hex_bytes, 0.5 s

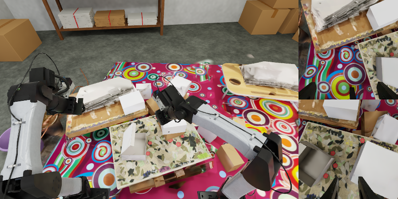R 47 584 437, -31 81 50, 84 -2 54, 31. L -341 499 412, 2 87 48, 100 -1 -2, 92. Camera 1026, -1 73 68, 100 2 0

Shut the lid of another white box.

9545A8814AB97DB4BCAC9800800800800800800000
